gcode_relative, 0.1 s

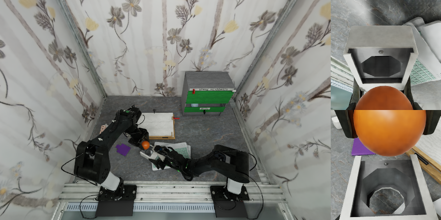R 191 115 80, 47 80 -38, 86 -50 0, 75. L 222 165 145, -20 -41 -89, 87 -48 3, 50. Camera -107 61 878, 63 -1 -78, 0 -100 2

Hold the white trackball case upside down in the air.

T1 G91 G1 X0.0 Y0.0 Z0.0 A0.0 B0.0 C0.0 S34.0
T2 G91 G1 X-0.5 Y-1.9 Z-2.4 A0.0 B0.0 C0.0 S46.0
